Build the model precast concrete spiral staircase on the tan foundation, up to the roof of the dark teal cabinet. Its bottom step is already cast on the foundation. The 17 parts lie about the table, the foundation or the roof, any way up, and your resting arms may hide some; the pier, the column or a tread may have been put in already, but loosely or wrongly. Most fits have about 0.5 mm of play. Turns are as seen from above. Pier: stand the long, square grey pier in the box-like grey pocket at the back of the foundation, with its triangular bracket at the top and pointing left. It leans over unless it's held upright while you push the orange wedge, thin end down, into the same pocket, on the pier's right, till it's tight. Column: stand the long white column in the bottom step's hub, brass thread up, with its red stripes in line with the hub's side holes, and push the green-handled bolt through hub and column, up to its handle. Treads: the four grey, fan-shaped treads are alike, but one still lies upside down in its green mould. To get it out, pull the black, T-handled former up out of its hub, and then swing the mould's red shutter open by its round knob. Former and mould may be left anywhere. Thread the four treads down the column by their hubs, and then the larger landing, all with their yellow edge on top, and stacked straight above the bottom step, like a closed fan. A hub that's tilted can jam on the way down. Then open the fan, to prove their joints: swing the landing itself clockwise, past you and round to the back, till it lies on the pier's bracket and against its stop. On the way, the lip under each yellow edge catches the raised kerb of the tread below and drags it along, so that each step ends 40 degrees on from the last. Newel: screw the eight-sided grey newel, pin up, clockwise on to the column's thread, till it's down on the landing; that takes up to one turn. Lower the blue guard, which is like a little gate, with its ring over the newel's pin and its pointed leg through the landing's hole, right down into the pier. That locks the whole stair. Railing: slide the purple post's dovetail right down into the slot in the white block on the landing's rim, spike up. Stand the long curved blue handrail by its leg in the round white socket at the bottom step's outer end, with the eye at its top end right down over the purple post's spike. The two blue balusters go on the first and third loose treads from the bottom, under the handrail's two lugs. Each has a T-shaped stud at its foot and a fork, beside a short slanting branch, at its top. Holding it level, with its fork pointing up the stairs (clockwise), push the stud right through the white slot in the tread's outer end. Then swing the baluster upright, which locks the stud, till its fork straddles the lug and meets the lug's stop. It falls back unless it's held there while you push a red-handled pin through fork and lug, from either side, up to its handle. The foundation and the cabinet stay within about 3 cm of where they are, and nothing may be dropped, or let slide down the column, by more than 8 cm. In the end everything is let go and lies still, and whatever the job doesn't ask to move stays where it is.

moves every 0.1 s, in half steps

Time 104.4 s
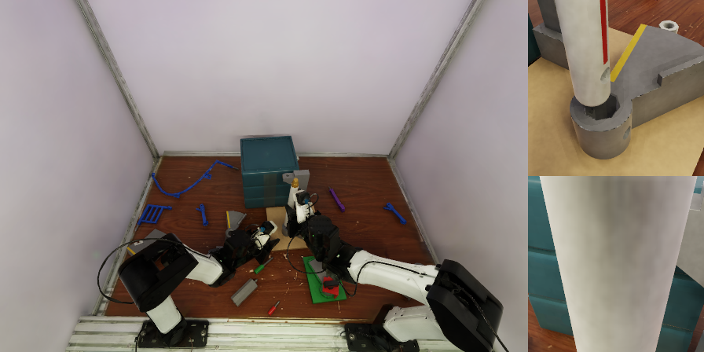C550 R519672366463523590593502537022 L509703353572535560564501423035

R506522499
R506522499
R504518500
R502512499
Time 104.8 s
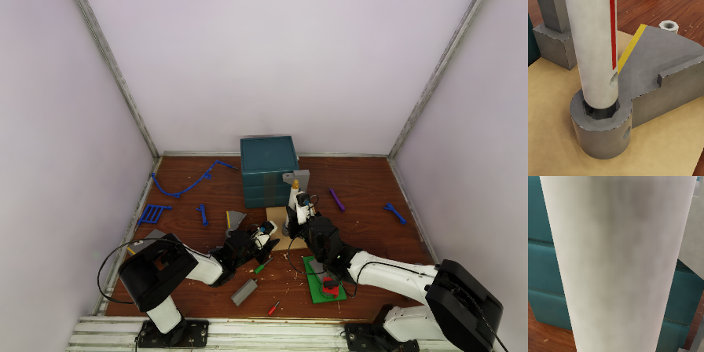C550 R520673365464524590593501537022 L509703353572535560564501423035

R500508500
R500506500
R500506500
hold
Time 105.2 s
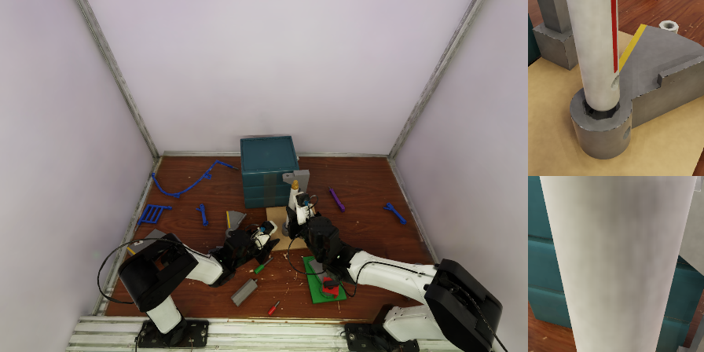C550 R520674365464525590593500537022 L509703353572535560564501423035

hold
hold
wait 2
R498502501504500502490
R498506501
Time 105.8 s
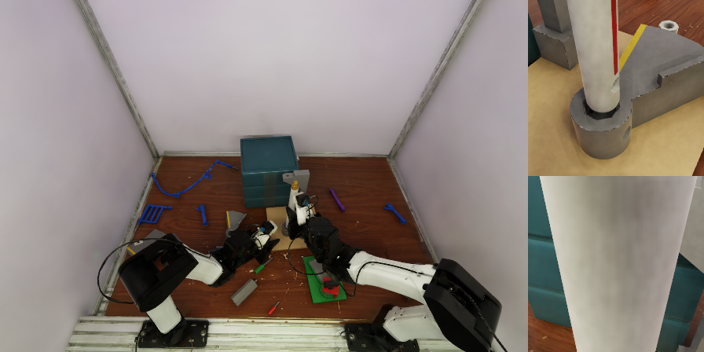C550 R520675365464524590593500537022 L509703353572535560564501423035

R497510502
R497512502
R497510502
R498514501
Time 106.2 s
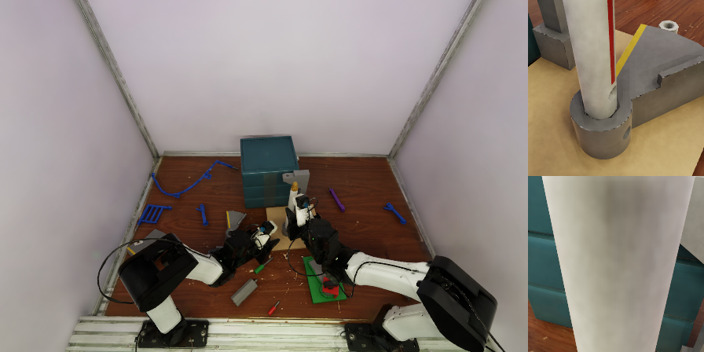C550 R520676366463523590593501538022 L509703353572535560564501423035

R500500500
R500500500
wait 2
R502498499
R503496498496500498490
R502490496
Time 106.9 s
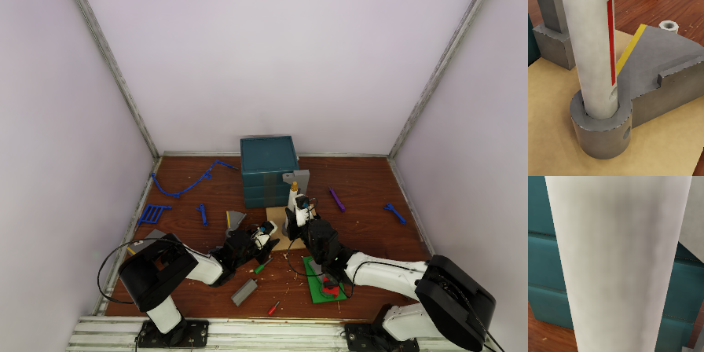C550 R520676366463522590593500538022 L509703353572535560564501423035

R502480496
R503482498
R503484498
R502488499
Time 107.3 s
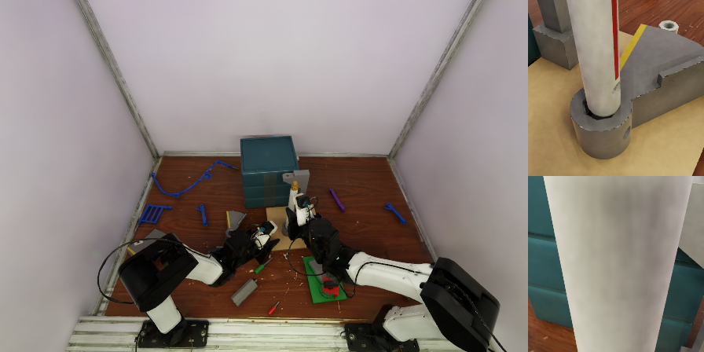C550 R520675365463523590593500538022 L509703353572535560564501423035

R500490500
R500490500
R502490499
R500490500
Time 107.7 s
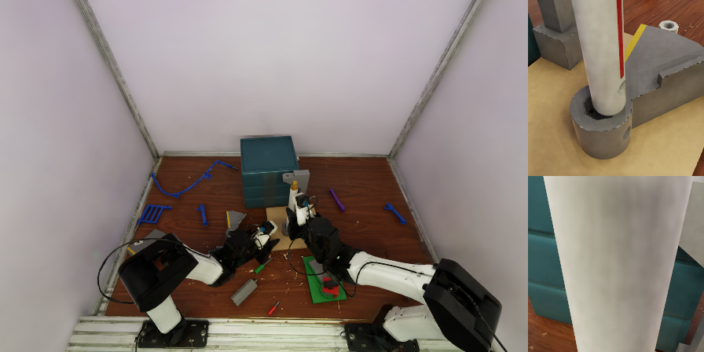C550 R520675365463525590593499538022 L509703353572535560564501423035

R500490500
R499490503
R499490503
R499490503
R499492503
R499492503
R499492503
R498492501
R498494501
R498494501
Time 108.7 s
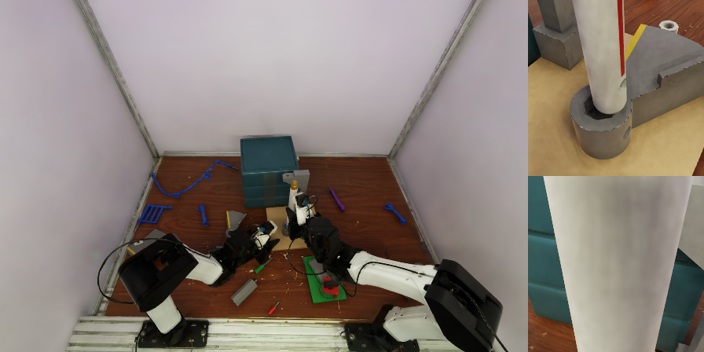C550 R520675365463525590593499538022 L509703353572535560564501423035

R500496500
R500496500
hold
hold
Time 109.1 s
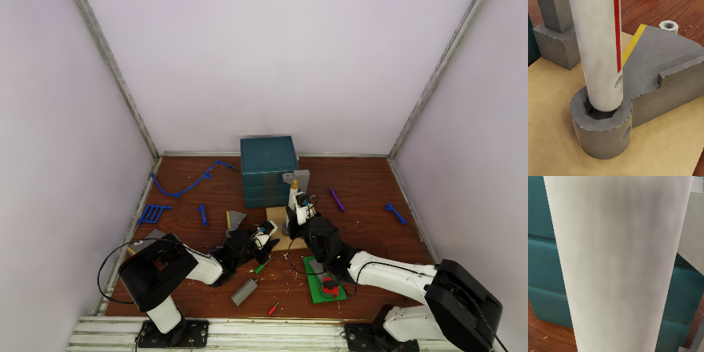C550 R520674365463524590593500538022 L509703353572535560564501423035

hold
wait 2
R500506500503500501490
R498510501504500502490
R499516503
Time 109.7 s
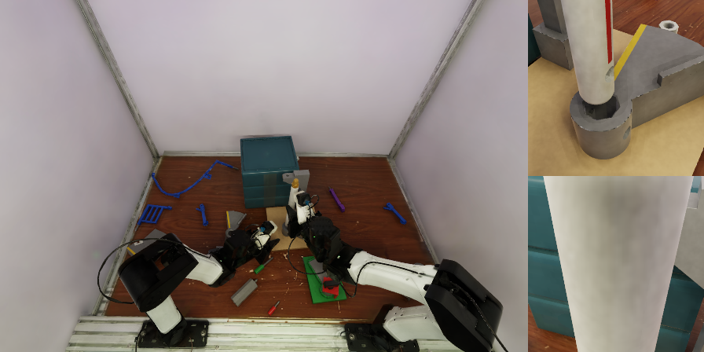C550 R520671366463521591593501537022 L509703353572535560564501423035

R499532503
R500546500495498496490
R501558497493498493490
R502560496492498491490
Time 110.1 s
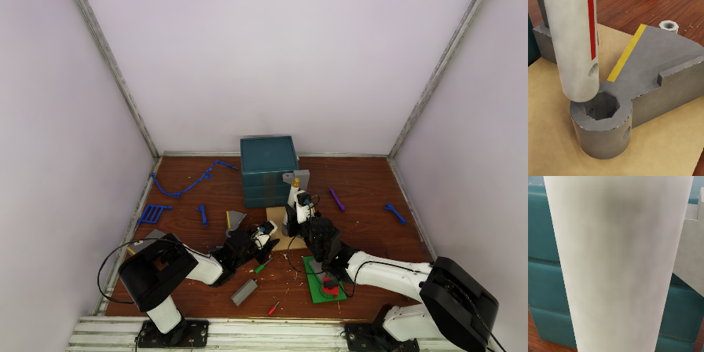C550 R519672367463518591593503537022 L509703353572535560564501423035

R502556496493498493490
R502554496493498493490
R502556496493498493490
R502552496493498493490
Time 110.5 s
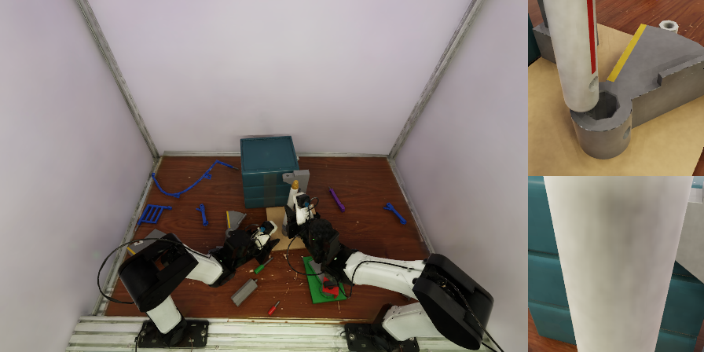C550 R519674367463518591593502537022 L509703353572535560564501423035

R504556495493498493490
R504556495493498493490
R504554495493498493490
R504558495492498491490
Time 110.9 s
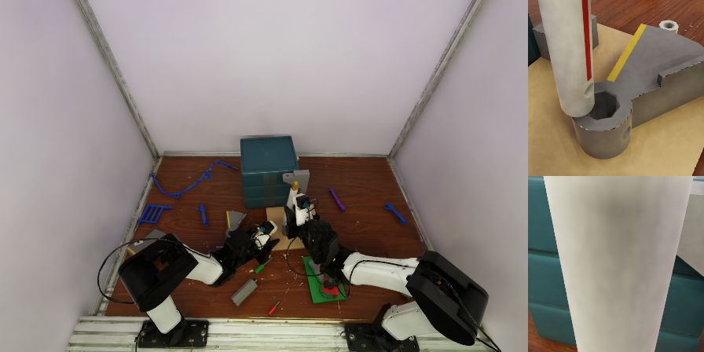C550 R519675367463516591593503537022 L509703353572535560564501423035

R506564494489498490490
R506566494489498490490
R505572492488498488490
R506578491487498487490
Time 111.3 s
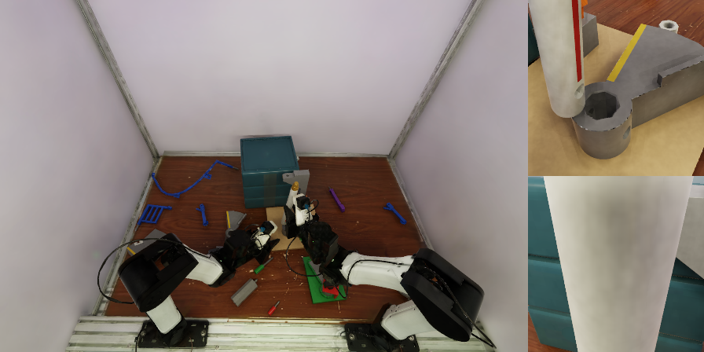C550 R518675368462513592593504537022 L509703353572535560564501423035

R506578491486498485490
R508584490483498484490
R510590489482498483490
R509592488482498483490
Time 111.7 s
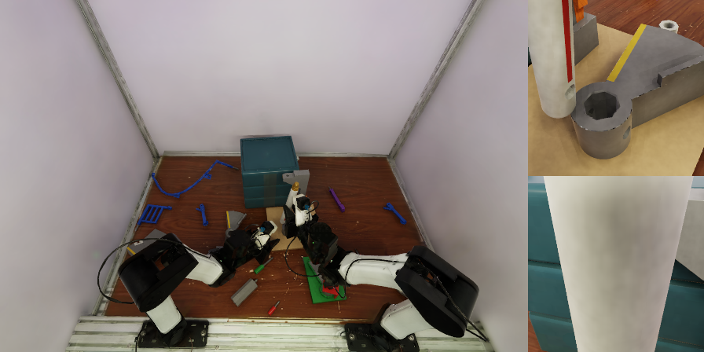C550 R518675368462511592593505537022 L509703353572535560564501423035

R509598488481498481490
R509604488480498479490
R510604487477498479490
R512604485476498477490
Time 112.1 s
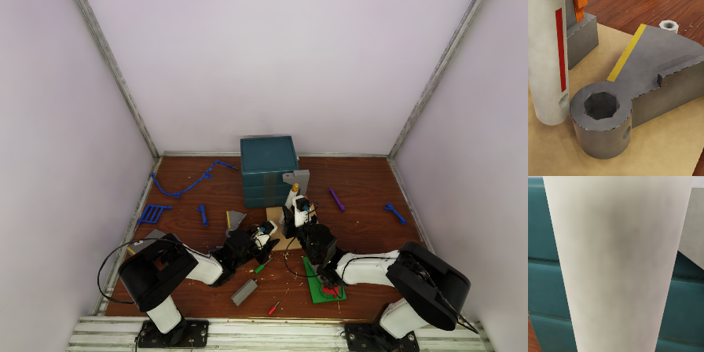C550 R517677368462510592593506537022 L509703353572535560564501423035

R514604484476498477490
R516608483476498477490
R515608482476498477490
R516602483478498476490
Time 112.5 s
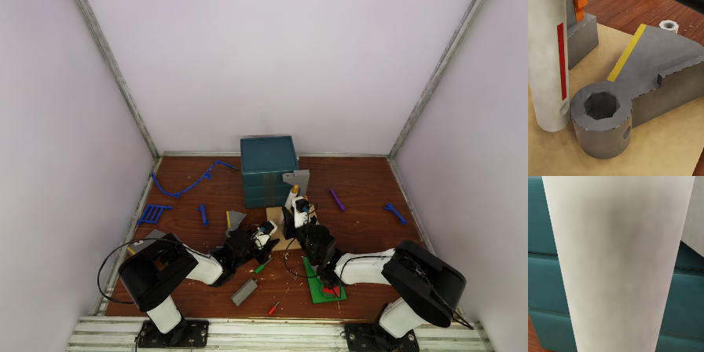C550 R517678368462510592593507537022 L509703353572535560564501423035

R516598483478498476490
R500500500500500500490
R500500500
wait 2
R502496499498500497490
R502488499494500494490
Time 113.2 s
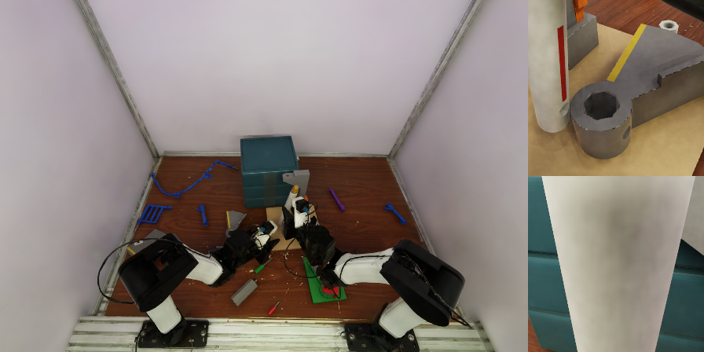C550 R517678369462510592593507537022 L509703353572535560564501423035

R501470497498500497490
R499460498499498498490
R499482498
R499508498493498493490
